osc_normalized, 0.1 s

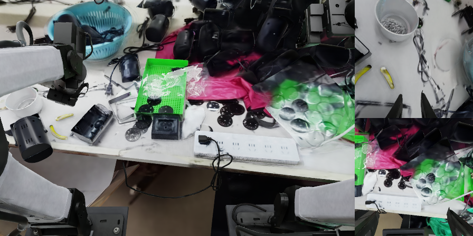R 275 -281 301, 46 -2 -89, -2 -100 1, 92. L 341 319 97, 40 51 -76, 91 -20 35, 22. Camera -91 9 565, 59 -1 -81, -1 -100 0

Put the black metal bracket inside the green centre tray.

[0.000, 0.000, 0.000, 0.000, 0.000, 0.000, -1.00, 0.005, -0.024, 0.006, 0.031, 0.005, -0.114, 0.51]
